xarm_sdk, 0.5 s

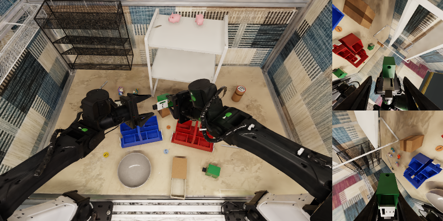R 344 -8 235, 61 61 -51, -58 -9 -81, 34. L 327 68 237, 54 -78 -30, 59 10 80, 62. Camera -2 0 744, 52 1 -86, 0 -100 -1
right.set_servo_cartesian([344.2, -8.2, 235.0, -122.2, 17.4, -55.5])
right.set_gripper_position(304)
left.set_servo_cartesian([326.8, 67.7, 237.0, 110.7, 31.0, 45.6])
left.set_gripper_position(560)

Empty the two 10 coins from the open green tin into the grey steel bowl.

right.set_servo_cartesian([343.6, -8.7, 233.8, -122.5, 17.2, -55.5])
right.set_gripper_position(204)
left.set_servo_cartesian([347.0, 39.6, 239.4, 109.0, 30.4, 45.0])
